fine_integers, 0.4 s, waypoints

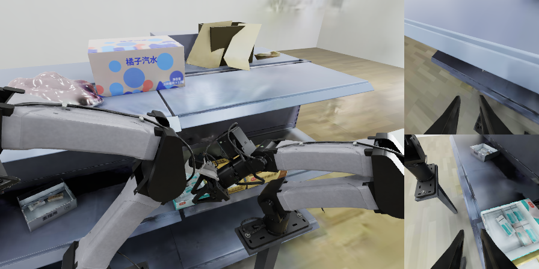R 130 -40 91, 22 77 -60, 96 -28 1, 31. L 101 388 296, 63 43 -65, 48 -87 -12, 33. Camera -312 118 583, 79 -32 -52, -37 -93 0
12978,-4000,9088,-19288,-14596,-9659,3123,10094,38813,29552,-25367,-5782,-11168,3285

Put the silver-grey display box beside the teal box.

13830,-5321,10039,-21888,-12675,-10096,3254,10802,40625,24819,-24853,-5680,-12358,3229
